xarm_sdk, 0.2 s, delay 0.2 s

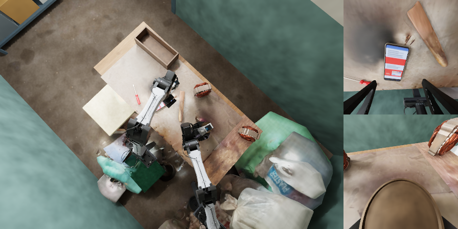R 415 118 38, 83 -22 -52, -25 -97 0, 70. L 353 435 103, -4 0 -100, -2 -100 0, 94. Camera 234 259 1039, 8 8 -99, 70 -72 0
right.set_servo_cartesian([414.5, 118.3, 38.4, 179.7, -58.9, -14.4])
right.set_gripper_position(627)
left.set_servo_cartesian([352.6, 434.6, 102.7, 180.0, 2.4, -1.0])
left.set_gripper_position(846)

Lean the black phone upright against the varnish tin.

right.set_servo_cartesian([419.4, 118.5, 35.4, 179.7, -60.1, -14.8])
right.set_gripper_position(257)
left.set_servo_cartesian([352.0, 444.9, 87.7, 180.0, -0.6, -12.4])
left.set_gripper_position(849)
